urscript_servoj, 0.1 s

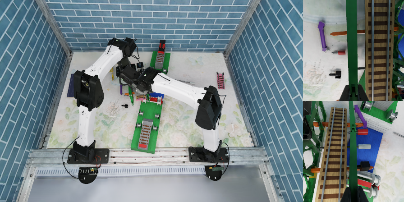R joints 57 113 104 -64 31 42, 308 18 185, 55 -6 -83, 13 -98 15, 11. L joints -24 127 121 -82 6 -31, 388 112 140, 0 -11 -99, 12 -99 11, 12. Camera -171 13 890, 49 -3 -87, -1 -100 2
servoj([0.9991, 1.9641, 1.8159, -1.1218, 0.5378, 0.7386]) # right
rq_move(224) # right
servoj([-0.4152, 2.2081, 2.1121, -1.4353, 0.1078, -0.5476]) # left
rq_move(223) # left

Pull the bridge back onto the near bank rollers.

servoj([1.0027, 1.9098, 1.7640, -1.0816, 0.5306, 0.7448]) # right
rq_move(255) # right
servoj([-0.4189, 2.2469, 2.2003, -1.5027, 0.1146, -0.5364]) # left
rq_move(255) # left
